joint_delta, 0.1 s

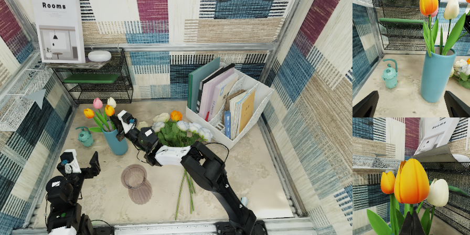R joints 52 131 89 63 -2 0, 389 209 279, 55 77 33, 81 -58 0, 4. L joints 11 20 7 8 11 1, 265 324 197, 100 1 -10, 1 -100 0, 92. Camera -109 -34 886, 63 -3 -78, -4 -100 0

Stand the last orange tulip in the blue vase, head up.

R494502488504497506496
